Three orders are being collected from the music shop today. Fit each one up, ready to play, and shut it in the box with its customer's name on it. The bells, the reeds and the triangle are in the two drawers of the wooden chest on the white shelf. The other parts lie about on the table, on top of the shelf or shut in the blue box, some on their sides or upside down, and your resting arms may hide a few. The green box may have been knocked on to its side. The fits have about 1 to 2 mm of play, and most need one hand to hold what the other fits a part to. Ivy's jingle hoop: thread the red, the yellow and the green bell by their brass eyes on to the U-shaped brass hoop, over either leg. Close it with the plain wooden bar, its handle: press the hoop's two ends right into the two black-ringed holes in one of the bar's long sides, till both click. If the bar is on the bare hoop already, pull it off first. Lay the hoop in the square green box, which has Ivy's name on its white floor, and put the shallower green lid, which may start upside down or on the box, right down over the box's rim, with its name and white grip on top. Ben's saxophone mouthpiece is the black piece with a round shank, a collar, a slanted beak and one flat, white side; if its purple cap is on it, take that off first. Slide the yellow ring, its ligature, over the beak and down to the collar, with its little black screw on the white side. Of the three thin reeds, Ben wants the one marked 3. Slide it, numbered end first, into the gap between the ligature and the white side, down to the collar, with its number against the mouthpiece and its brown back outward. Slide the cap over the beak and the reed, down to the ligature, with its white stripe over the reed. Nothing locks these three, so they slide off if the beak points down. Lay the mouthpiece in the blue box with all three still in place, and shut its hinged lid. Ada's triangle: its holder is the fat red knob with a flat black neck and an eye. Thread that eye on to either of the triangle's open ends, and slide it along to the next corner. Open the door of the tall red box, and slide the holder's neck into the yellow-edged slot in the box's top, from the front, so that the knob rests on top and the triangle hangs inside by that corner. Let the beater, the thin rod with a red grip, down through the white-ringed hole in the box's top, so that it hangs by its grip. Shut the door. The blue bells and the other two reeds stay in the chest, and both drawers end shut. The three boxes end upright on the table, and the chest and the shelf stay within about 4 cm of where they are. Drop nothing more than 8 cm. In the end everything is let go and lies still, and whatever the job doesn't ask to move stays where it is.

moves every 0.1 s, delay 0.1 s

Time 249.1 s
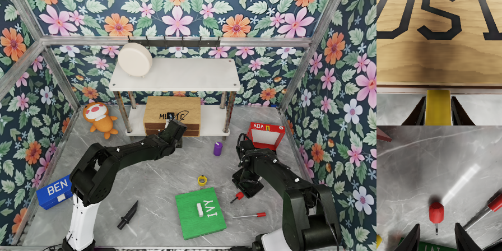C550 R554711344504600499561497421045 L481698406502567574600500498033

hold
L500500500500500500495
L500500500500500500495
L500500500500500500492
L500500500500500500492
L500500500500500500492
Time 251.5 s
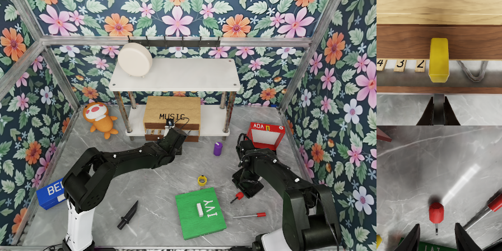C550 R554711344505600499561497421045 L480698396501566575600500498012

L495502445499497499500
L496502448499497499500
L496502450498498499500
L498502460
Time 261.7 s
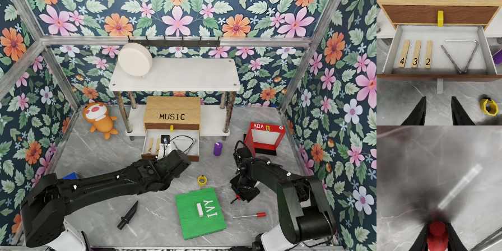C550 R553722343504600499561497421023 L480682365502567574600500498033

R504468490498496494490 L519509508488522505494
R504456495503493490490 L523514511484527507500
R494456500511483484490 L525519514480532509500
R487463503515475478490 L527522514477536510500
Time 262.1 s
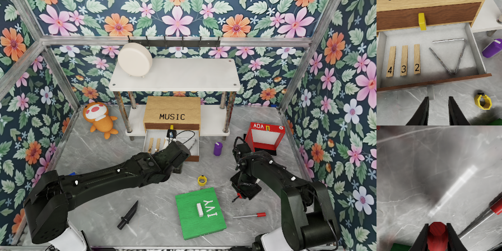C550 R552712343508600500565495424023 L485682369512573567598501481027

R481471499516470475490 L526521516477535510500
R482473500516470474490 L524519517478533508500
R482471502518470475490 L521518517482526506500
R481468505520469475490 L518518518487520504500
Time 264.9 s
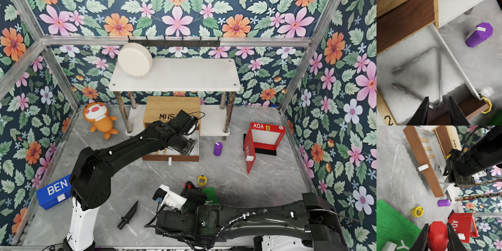C550 R499673337488538592539417540023 L497689385526588539584500445027

hold
hold
hold
hold
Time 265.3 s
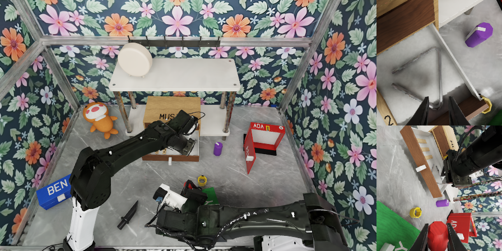C550 R499672338488537592540417538023 L497689385526588539584500445027

L504503504501499500500
L509507508501498499500
L512513511
L512518513
L510520512
L508517511
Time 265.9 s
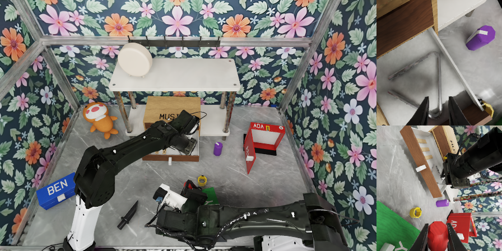C550 R499672338488537592540417538023 L498692387525588539584500446027

L507511511502498499500
L507509511502498498500
L506507510502498498500
L505509508
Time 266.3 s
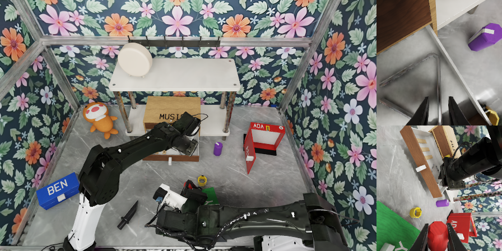C550 R499672338488537592540417538023 L500695389525589539584500446027

L505510507
L504512507501499500500
L503512506
L503511505
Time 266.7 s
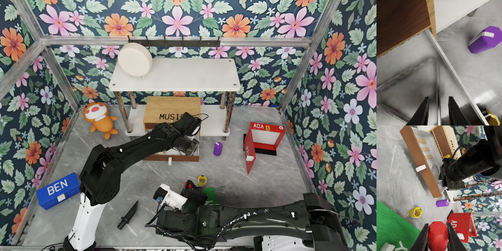C550 R499672338488537592540417538023 L500696389526588540584500446027

L503507505
L503504506
L503504505
L503505505
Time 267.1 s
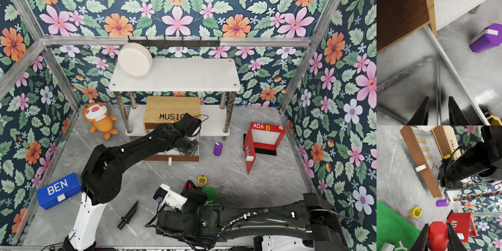C550 R499672337488537592539417538023 L500697390525589539584500446027

L502505504
L501503503
L501500502
L501498501
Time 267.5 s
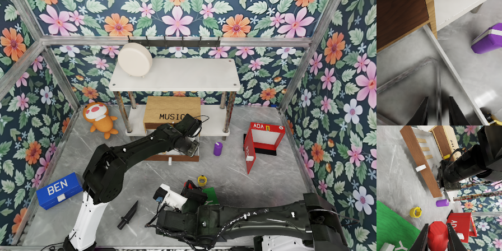C550 R499672337488537592539417538023 L501699390525589540584501446027

L501498501
hold
hold
hold
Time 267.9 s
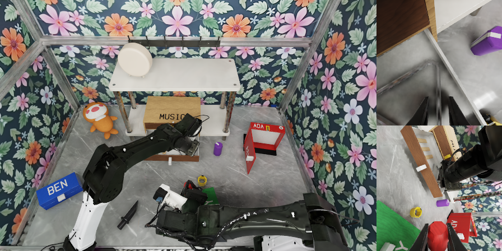C550 R499672337488537592539417539023 L501699391525588540584501446027

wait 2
L499500499499500500491
L499500499499500500491
L499500499499500500485
L499501499499500500487
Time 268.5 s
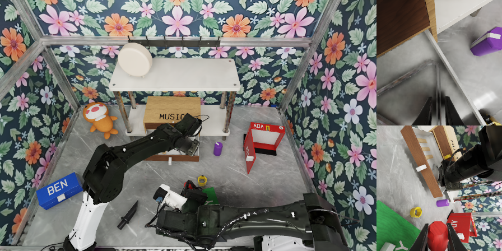C550 R499672337488537592539417539023 L501698391525588540585500447015

L499501499499500500490
L499501499
L499503498
L499503497
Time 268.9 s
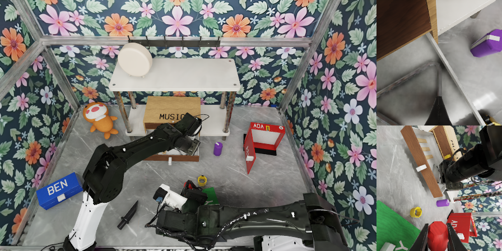C550 R499672337488537592539417539023 L501698391525588541585500447000

L499503498
L499503498
L499503498
L499502498
L499502498
L499503498
L499503498
L499502498
L499502498
L499502498
L499502498
L499502498
L499502498
L499502498
L499502498
L499502498
L499502499
L499502499
L499502499
L499502498
L499502499
L499502499
L499502499
L499502499
L499502499
L499502499
L499502499500500501526
L499502499500500500526
L500502498499500500517
L503495503
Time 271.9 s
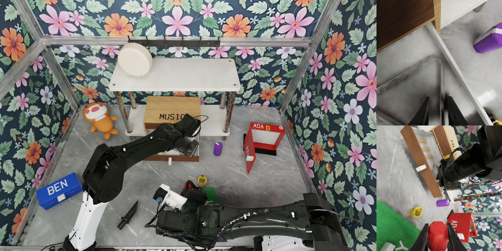C550 R499673337488537592539417539023 L500699391524589539585500447025

L503496503
L502496503
L502496503
L502496503
L503496503
L503496503
L502496503
L503496503
L503496503
L503496503
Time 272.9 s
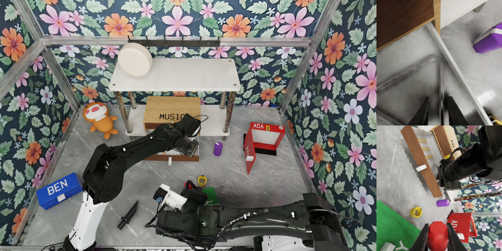C550 R499673337488537592539417539023 L500699390524589539585500447026

L502496503
L502496503
L502496503
L502497502
L501497502
L501498502
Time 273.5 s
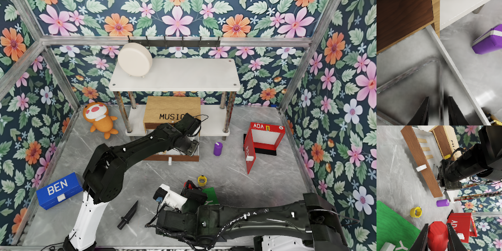C550 R499673337488537592539417539023 L500699391524589539585500447026

L501498502
L501498502
L501498501
hold
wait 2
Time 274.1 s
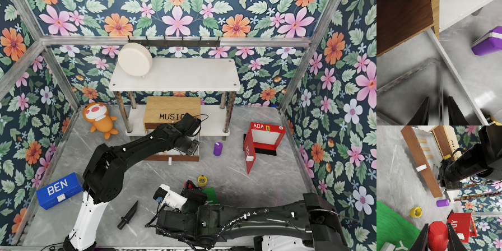C550 R499673337488537592539417539023 L501699391525588540585500447026

hold
L496495495
L493490490499500502500
L491481486
L488472481
L489467482501500500500
L492465485
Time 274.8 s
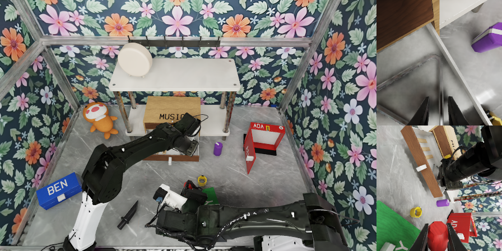C550 R499673337488537592539417539023 L500697389524589539585500447026

L493476489
L494487491
L494492492
L495491493
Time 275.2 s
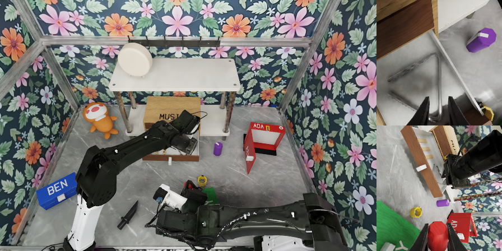C550 R499673337488537592539417539023 L499691388525588540585500447026

L496491494
L496491494
L497490495
L497491496
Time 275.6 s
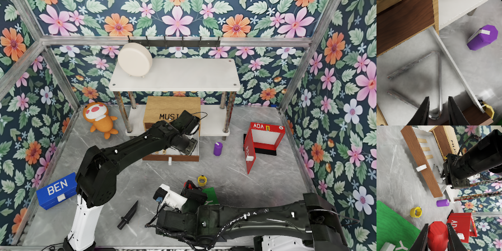C550 R499673337488537592539417539023 L498691387524589539585500447026

L498493498
L499498499
L499504499
L499505499
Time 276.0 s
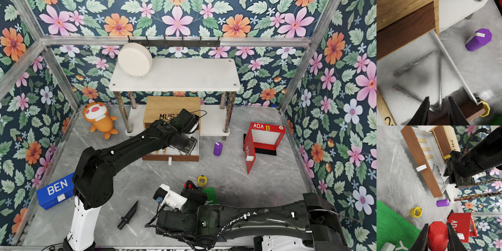C550 R499673337488537592539417539023 L498688386525588540585500447026

L500505499
L500505500
L500504500
L500504500
L500503500
L501503500
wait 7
L503506506501500499500
L506511510501501498500
L508517512
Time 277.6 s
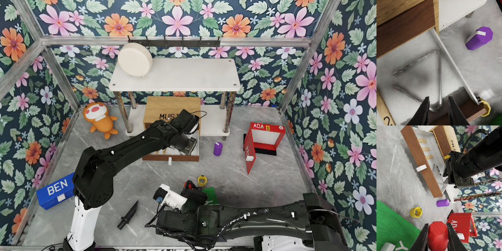C550 R499673337488537592539417539023 L498688386525588540585500447026

L507522512
L506521509
L505516508
L505512507
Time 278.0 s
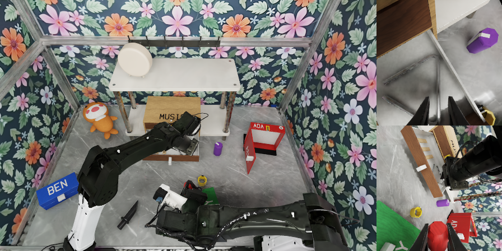C550 R499673337488537592539417539023 L500693388525588541585500447026

L504512507
L503511506
L502512505499501500500
L501513505
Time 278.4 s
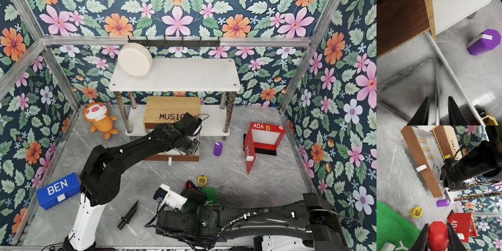C550 R499673337488537592539417539023 L501695389526587541585500447026

L501513505
L501510505
L500509504
L500507504
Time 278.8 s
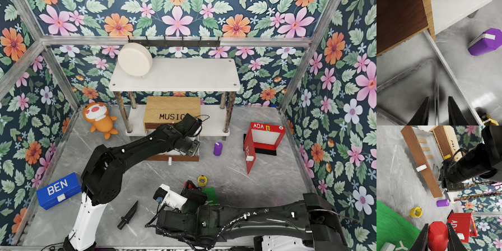C550 R499673337488537592539417539023 L502697390526588541585500447026

L500507504
L499507503
L499507503
L499505503
L500503502
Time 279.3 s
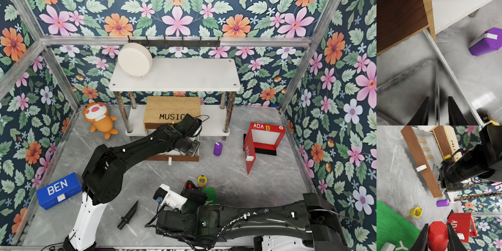C550 R499673337488537592539417539023 L502698390526588540585499447026

hold
hold
hold
hold
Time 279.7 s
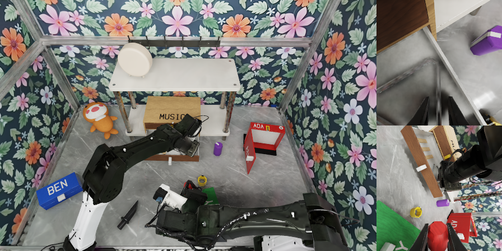C550 R499672337488537592539417539023 L501699391526588540584499447026

hold
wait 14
L499500500499500501491
L499500500500500501491
L499501499499500501485
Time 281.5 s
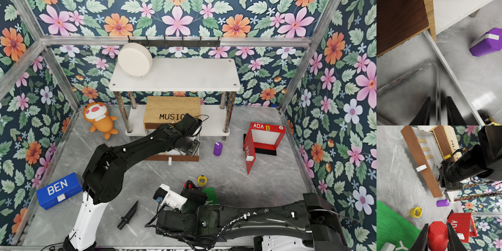C550 R499672337488537592539417539023 L502698391527588540584499446020

L498504498499500502487
L497505498499500502490
L497504498
L497504499
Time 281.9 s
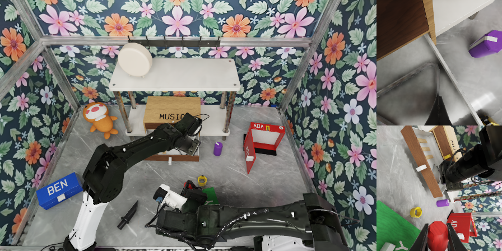C550 R499672337488537592539417539023 L502698391527587541584499446000

L498504498
L498504498
L498504498
L497504499
L497503499
L498503499
L498504498
L498503499
L498503499
L498503499
L499503498
L499503498
L499503499
L498503499
L498503499
L499503499
L499503498
L499503498
L499503499
L498503499
L499503499
L499503499
L499502499
L499502499
L499502499
L499502499
L499502499
L499502499499499500526
L499502499499499500526
L499502499499500500517
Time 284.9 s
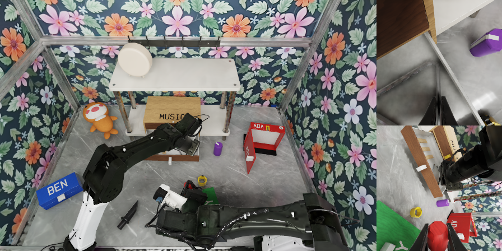C550 R499672337488537592539417539023 L501699391525588540584500446017

L503496502
L503496501
L503496501
L503496501
L503496501
L503496501
L503496501
L503496501
L503496501
L503496501
L503496501
L500491496
L498486490499500499500
L495477486
L491468483
L493464485501500498500
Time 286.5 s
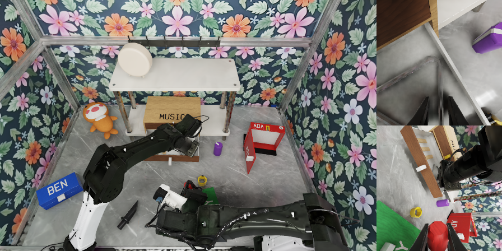C550 R499672337488537592539417539023 L500699390523589539585501447026

L497460488503501496500
L502463491503502494500
L506465495504502493500
L508466497504502493500
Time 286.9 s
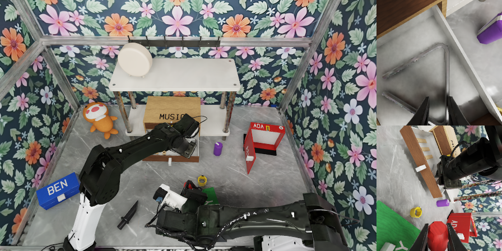C550 R499672337488537592539417539023 L496698387519591537586503448026

L509466497505502492500
L509466497505502492500
L509466497505502492500
L510468499505502492500
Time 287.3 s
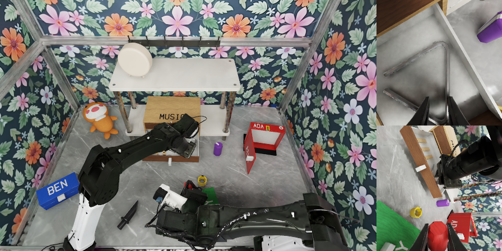C550 R499672337488537592539417539023 L496697386519591536586503448026

L511472503505502493500
L508480506505501494500
L506488508504500496500
L505491508504500497500
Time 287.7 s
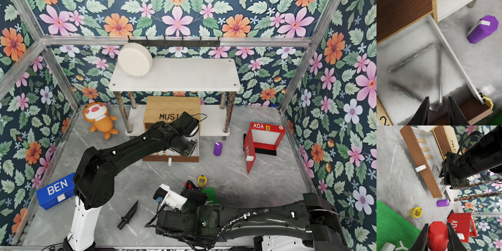C550 R499672337488537592539417539023 L497691384523590537585500447026

L504492508503500497500
L504493507503500498500
L503494505
L502497503
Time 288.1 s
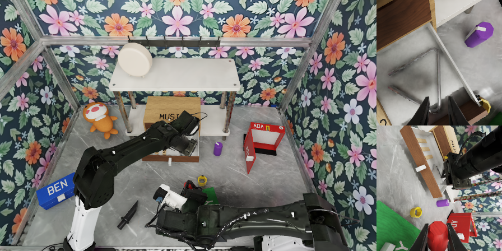C550 R499672337488537592539417539023 L498690385525589539584500446026

hold
L498502501
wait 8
L501506504500497500500
L503511508501495499500
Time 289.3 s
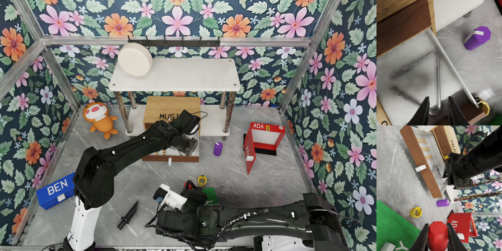C550 R499672337488537592539417539023 L499689386526588540584500446026

L504517511501495499500
L504522511500496500500
L503526509498497501500
L503530506496498502500
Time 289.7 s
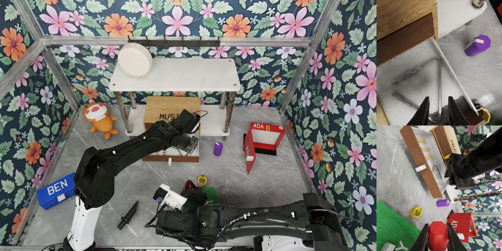C550 R499672337488537592539417539023 L500689388526586544585500448026

L502528506496498501500
L502524506497498501500
L502518506
L502519505
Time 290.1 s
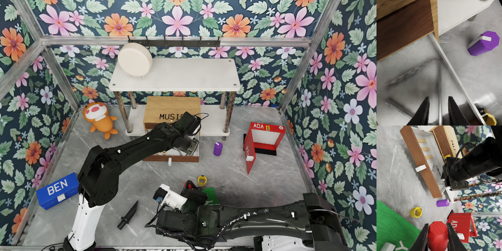C550 R499672337488537592539417539023 L500693389525587543586501448026

L502521505497498501500
L502521505497498501500
L501520504497498501500
L500517503497498501500
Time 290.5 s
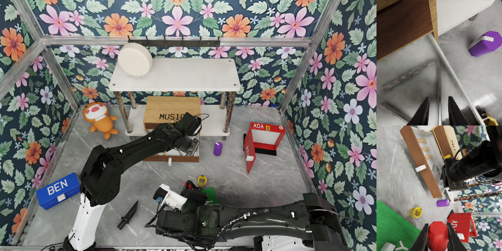C550 R499672337488537592539417539023 L501695390525587542586501448026

L500514503497498500500
L500514503497498500500
L500514503
L500513502
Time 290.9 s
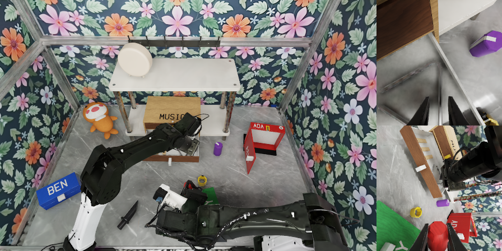C550 R499672337488537592539417539023 L501696391524587542586501449026

L501509500
L501503499
L502499499
L501498499
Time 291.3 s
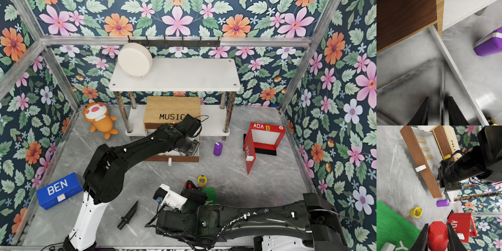C550 R499672337488537592539417539023 L501699391523588540587500450026

hold
hold
hold
L500499500501501500491
L500499500501501500491
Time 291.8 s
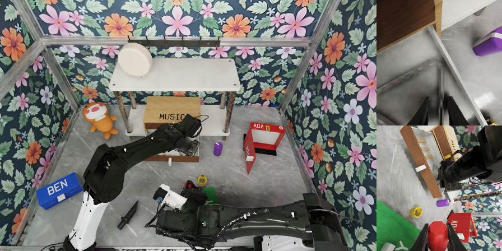C550 R499672337488537592539417539023 L501699391524588540587499450024

L500499500501501500485
L499500499500500501487
L499500499500500501490
L499500499500500501495
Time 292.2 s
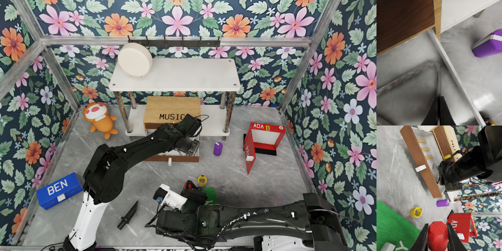C550 R499672337488537592539417539023 L501699391524588541587499450005

hold
hold
hold
L498500499
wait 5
L499500499500500501514
L499500499500500501512
L499500499500500500509
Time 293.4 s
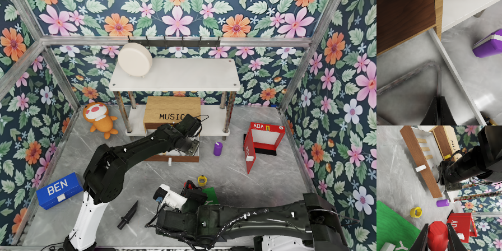C550 R499672337488537592539417539023 L501699391524588541587500450012

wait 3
L501500500
L501501500
L501502500
L501504500
